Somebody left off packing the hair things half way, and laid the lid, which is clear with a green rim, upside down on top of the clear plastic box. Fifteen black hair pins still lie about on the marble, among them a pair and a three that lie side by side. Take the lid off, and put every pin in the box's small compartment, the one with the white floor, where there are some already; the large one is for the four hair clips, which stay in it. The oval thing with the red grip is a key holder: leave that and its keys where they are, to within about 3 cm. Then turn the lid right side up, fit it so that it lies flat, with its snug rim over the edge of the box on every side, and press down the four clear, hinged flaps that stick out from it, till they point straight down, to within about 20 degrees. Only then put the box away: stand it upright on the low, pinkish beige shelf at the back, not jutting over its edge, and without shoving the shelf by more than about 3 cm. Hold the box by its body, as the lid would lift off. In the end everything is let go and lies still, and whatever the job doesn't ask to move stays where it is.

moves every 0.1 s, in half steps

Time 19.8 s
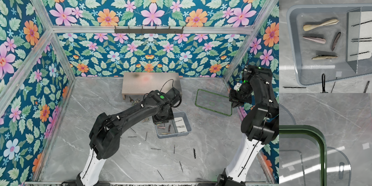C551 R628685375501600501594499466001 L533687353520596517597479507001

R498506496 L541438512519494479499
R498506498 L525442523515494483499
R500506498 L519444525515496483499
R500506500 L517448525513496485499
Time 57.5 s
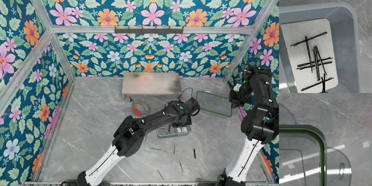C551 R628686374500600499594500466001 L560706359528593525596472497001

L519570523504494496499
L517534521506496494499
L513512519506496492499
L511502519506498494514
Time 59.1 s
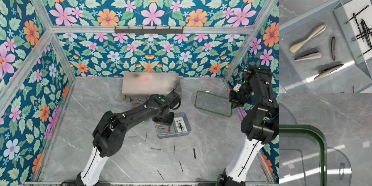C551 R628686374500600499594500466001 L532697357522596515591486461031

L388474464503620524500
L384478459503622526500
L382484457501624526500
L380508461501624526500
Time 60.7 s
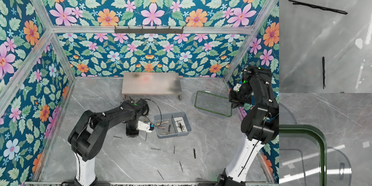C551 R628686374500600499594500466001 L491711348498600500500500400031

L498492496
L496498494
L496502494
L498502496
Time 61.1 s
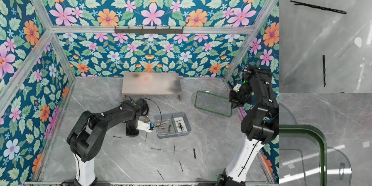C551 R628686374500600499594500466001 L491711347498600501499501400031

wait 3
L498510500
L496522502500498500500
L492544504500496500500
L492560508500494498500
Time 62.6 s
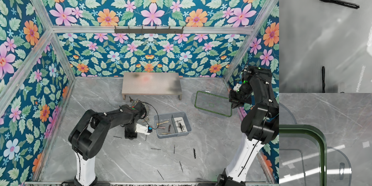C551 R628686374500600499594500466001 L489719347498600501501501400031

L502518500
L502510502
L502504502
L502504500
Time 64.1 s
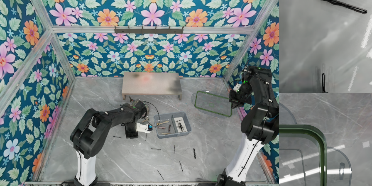C551 R628686374500600499594500466001 L489718348498600499514499401001

L525386511511392489499
L531384510511386487499
L534390508511388489499
L530410502509412490499
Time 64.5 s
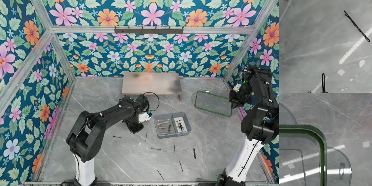C551 R628686374500600499594500466001 L493705350502600502561501421001

L524426501506434492499
L512442501506458494499
L506452502508476496499
L506460500508488496499
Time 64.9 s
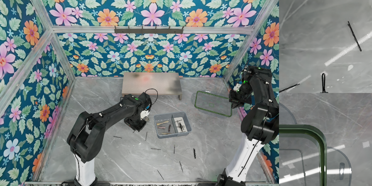C551 R628686374500600499594500466001 L495702350502600502577500436001

L506462502508494496499
L506462504510498497499
L506462506510500495499
L506464506510500495499
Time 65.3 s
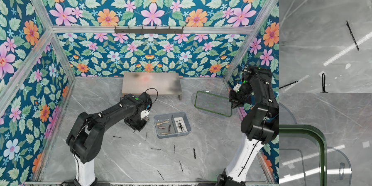C551 R628686374500600499594500466001 L495699349503600503578500438001

L504472506508500496499
L502486504
hold
L496506500
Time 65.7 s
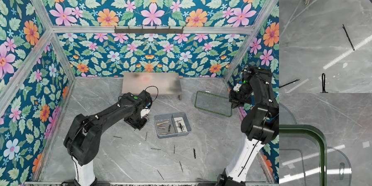C551 R628686374500600499594500466001 L496696350504600506578500438001

L498506500
L498506500
L498506500
L498506500
L498504500
L498504500
L498504500
L498504500
L498504500
L498504500
L498504500
L500504500
L500504498
L500504498
L514504501500498500499
L530502506500494498499
L575496514503480488499
L615490523505466480499
L655482531510446469499
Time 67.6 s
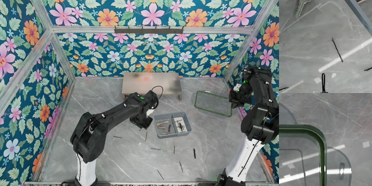C551 R628686374500600499594500466001 L506697351507599508583498445001

L676480536510430459499
L688480539511418453499
L692478543509414450499
L686480545509422454499
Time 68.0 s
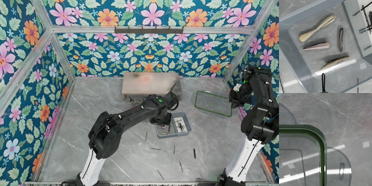C551 R628686374500600499594500466001 L534695355522596518595483474001

L678482546508432460499
L642508542506452472499
L610534536503468484499
L564576530500480494499
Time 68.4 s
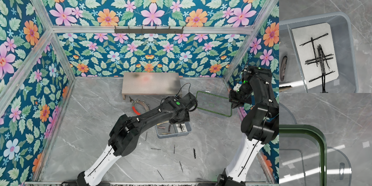C551 R628686374500600499594500466001 L557698361530592526595471494001

L541600526500488498499
L525588519502492498499
L525566519504496494499
L523532517506498492499
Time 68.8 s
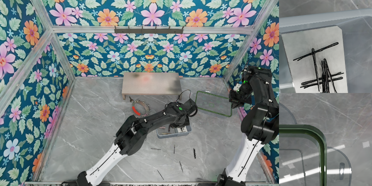C551 R628686374500600499594500466001 L559712362527593525596473498001

L521510515506498492499
L517502513506498494514
L513502511504498494513
L510488507504498496510
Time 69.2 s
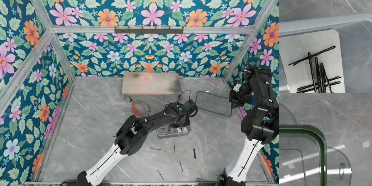C551 R628686374500600499594500466001 L560713363528592526596472498011

L508472504
L496434498
L488394493
L461382488
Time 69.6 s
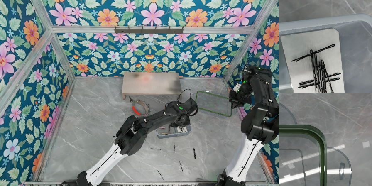C551 R628686374500600499594500466001 L559709362526593525596473499011

L433370482504498494500
L387388478498478494521
L359412480494460494521
L337444485486436495512
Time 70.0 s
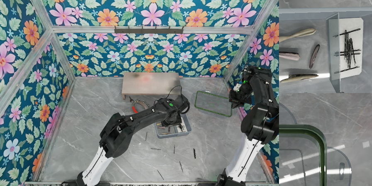C551 R628686374500600499594500466001 L540698357521595524596476510030

L332462487480420495500
L335468485476406497500
L329470478474398499500
L325474470470394500500
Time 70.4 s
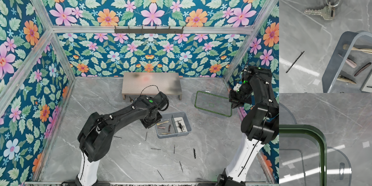C551 R628686374500600499594500466001 L513696355510598519581481555030

L320482462466392502500
L326512456466398502500
L334542453466406502500
L358566452470424502500
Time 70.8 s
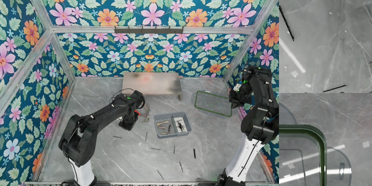C551 R628686374500600499594500466001 L483701351499600505542495591030

L384574461478442499500
L427554476490466495500
L459532490500484494500
L488504501506494492500
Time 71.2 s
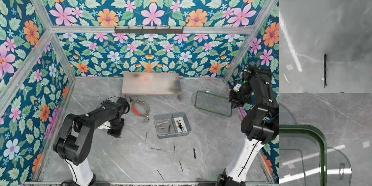C551 R628686374500600499594500466001 L469712347497600497522503597030

L502492502506500492500
L504486500502500494500
L504486494
L502488492
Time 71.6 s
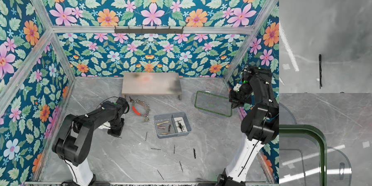C551 R628686374500600499594500466001 L469712348499600500522501597030

L502488492
L500488492
L500490492
L498494494
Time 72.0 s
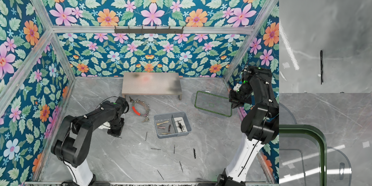C551 R628686374500600499594500466001 L470711348500600500522500597030

L498498496
hold
hold
hold
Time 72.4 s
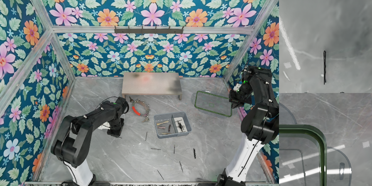C551 R628686374500600499594500466001 L469711347500600498523502597030

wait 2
L502510504
L502522504
L502544504
L502566504
L500572498
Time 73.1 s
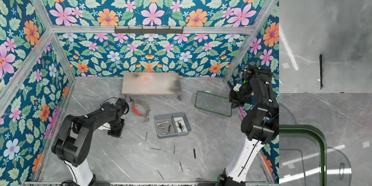C551 R628686374500600499594500466001 L469715348500600500523500597030

L500564500
L500542502
L500528502
L498524496
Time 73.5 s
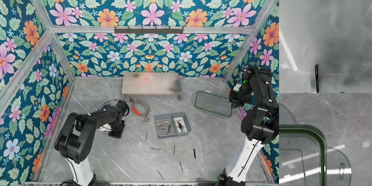C551 R628686374500600499594500466001 L470718349501600501523499597030

L496524492
L497524490
L496520492
L498512496
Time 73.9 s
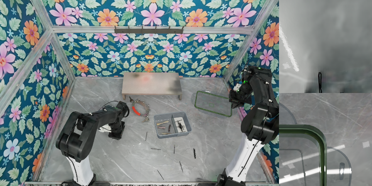C551 R628686374500600499594500466001 L470721348500600499523501597030

L500504500
L500504498
L500504498500500500469
L500504500500500500469
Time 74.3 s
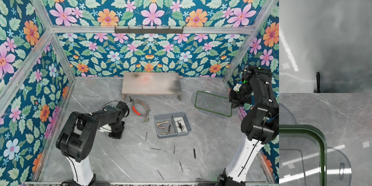C551 R628686374500600499594500466001 L470721348501600500523500597007

L498504496500500500486
L498504494
L498504494
L498504494
L498492494
L498480494
L502452494500522500499
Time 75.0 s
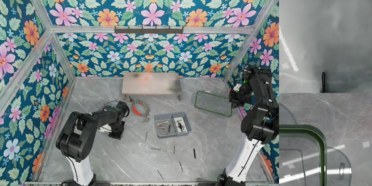C551 R628686374500600499594500466001 L470721348500600499523500597001

L504426496502546500499
L516400505510582499499
L525386511516608497499
L533392510516614497499
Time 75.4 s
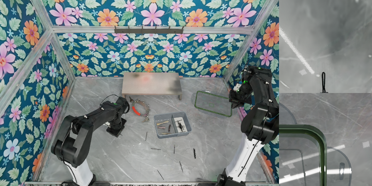C551 R628686374500600499594500466001 L471709349501600502556497583001

L536404504514614501499
L530422504510590501499
L524434501508568500499
L516448503508540498499
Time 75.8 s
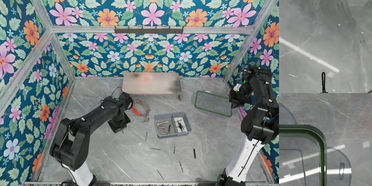C551 R628686374500600499594500466001 L475701349502600503585496553001

L512460503508524498499
L510468503508512496499
L510468507510508497499
L510468509510506495499
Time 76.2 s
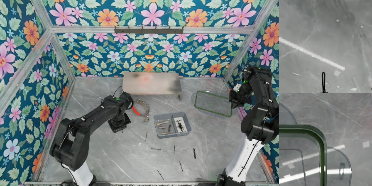C551 R628686374500600499594500466001 L475701348502600502588497547001

L510468509510504495499
L509470511510502497499
L508480508506502496499
L504492504
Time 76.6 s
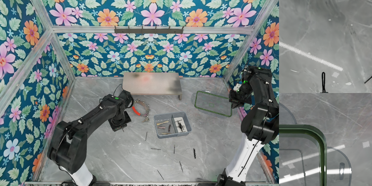C551 R628686374500600499594500466001 L476697349504600506589494545001

hold
hold
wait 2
L516500503
L532500506502500498499
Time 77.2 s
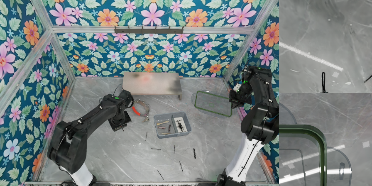C551 R628686374500600499594500466001 L477696349504600507589493545001

L577498514506506494499
L615504519508508492499
L653506529513512489499
L670508534519514483499
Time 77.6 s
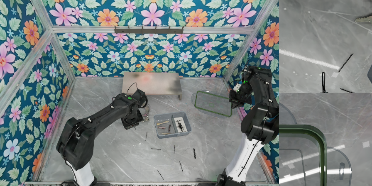C551 R628686374500600499594500466001 L496694351510599511593487535001

L678506540523514479499
L682504544525514477499
L685502551525514477499
L685502551525514479499
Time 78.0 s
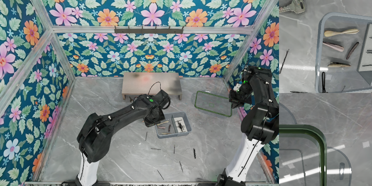C551 R628686374500600499594500466001 L526692356523595520594473521001

L680504548521508485499
L674506544517504489499
L640534540510498495499
L602564530504496502499
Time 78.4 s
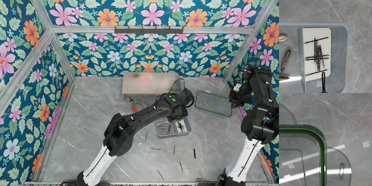C551 R628686374500600499594500466001 L555691362534590527592462512001

L555610523498492508499
L531638524498492508499
L515624519500494506499
L517600521502494502499
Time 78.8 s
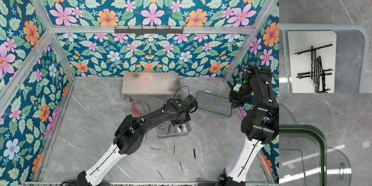C551 R628686374500600499594500466001 L559707363529593525593467514001

L517562521504494498499
L515540519506496496499
L511528515506496496514
L507526512504496498513
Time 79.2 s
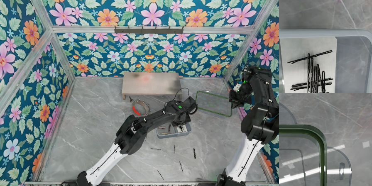C551 R628686374500600499594500466001 L561710365530592526593466513007

L502510508504494500511
L500492506
L488450499
L480410491
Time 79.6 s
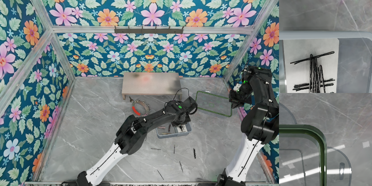C551 R628686374500600499594500466001 L560710365528592526593467515012

L451394481502502504521
L425382472504508504521
L378404459501518514511
L347438451501530524500
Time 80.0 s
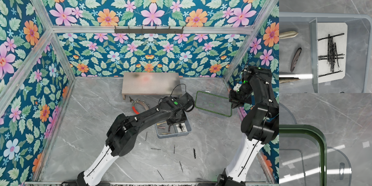C551 R628686374500600499594500466001 L548696358524594524596473510031

L326472452498536534500
L321492450496542540500
L348510453496542536500
L372522459498540532500
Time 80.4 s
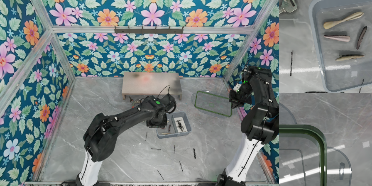C551 R628686374500600499594500466001 L521695350510598517599490494031

L415556473501534524500
L445584485501528522500
L476582501503520512500
L493568510506512504500
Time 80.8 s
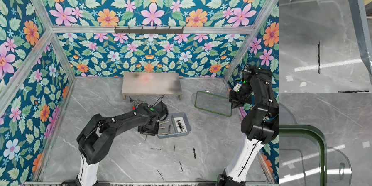C551 R628686374500600499594500466001 L512705346502599514598500482031

L501548514506506502500
L499534512
L497524510
L494520506
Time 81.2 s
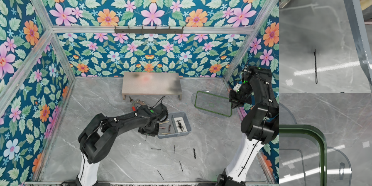C551 R628686374500600499594500466001 L513708347504599516598499480031

L492520504
L490520501
L490520499
L492514500
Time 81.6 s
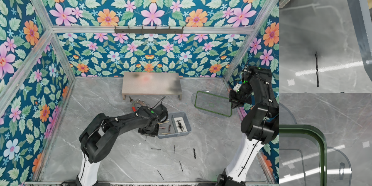C551 R628686374500600499594500466001 L512710347502599516598501480031

L494506502
hold
hold
hold
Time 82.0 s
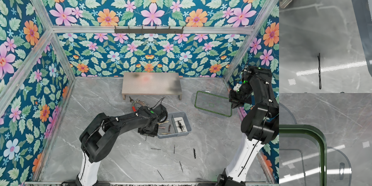C551 R628686374500600499594500466001 L511711348501599516598502480031

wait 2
L500510500
L498520504500498498500
L496540508
L495558512500494498500
